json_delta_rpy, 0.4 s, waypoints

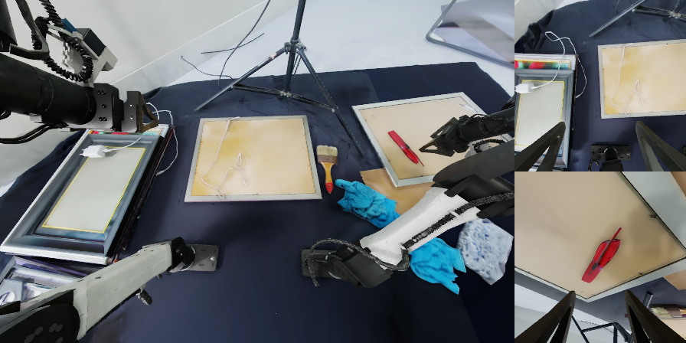R 386 -582 95, 28 5 -96, -71 68 -18, 65. L 272 273 310, 48 1 -88, 0 -100 -1, 94. Camera 60 -4 543, 41 4 -91, 4 -100 -2

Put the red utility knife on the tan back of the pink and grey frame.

{"right": {"position": {"x": 1.0, "y": -11.7, "z": -31.5}, "rotation": {"roll": 10.3, "pitch": 3.2, "yaw": -24.1}, "grip": 0.68}}
